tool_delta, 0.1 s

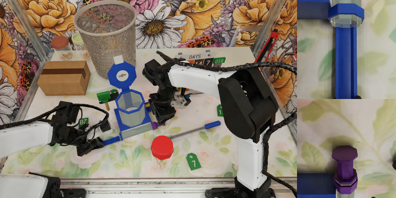R 16 652 403, -18 98 -7, 35 -1 -94, 50. L -210 706 321, 50 85 18, 33 0 -94, 20. Camera 721, -3 80 60, 100 3 0

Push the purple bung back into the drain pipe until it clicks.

R508502490501503500499 L500500500500500500497
